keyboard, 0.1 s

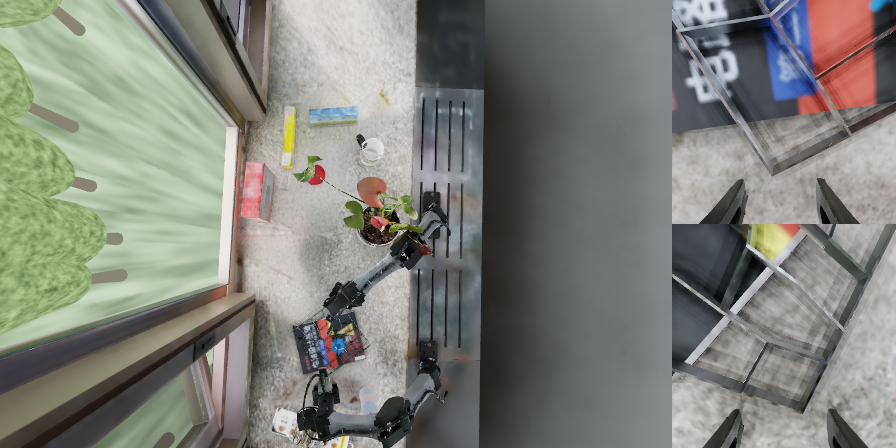R 21 1408 -197, -14 97 -22, -84 0 54, 58. L -39 1407 -535, -2 96 27, 99 -1 12, 48. Camera 1437, 0 100 7, 100 0 0

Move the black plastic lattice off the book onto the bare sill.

-
